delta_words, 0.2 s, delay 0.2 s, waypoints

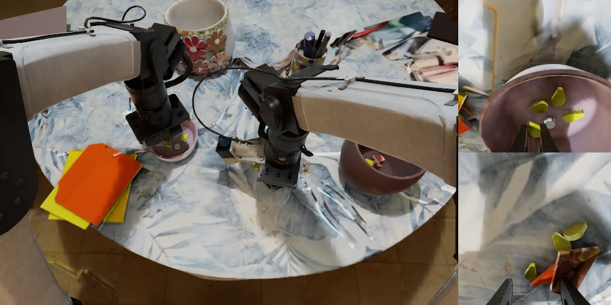R 84 534 227, 1 100 -1, 22 1 98, 45. L -137 524 301, -1 100 -3, 85 2 53, 13. Camera 556, -1 89 46, 100 1 0

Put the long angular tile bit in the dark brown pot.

R down 1 tipaway 0 close 45 L up 7 away 3 tipaway 1 open 13
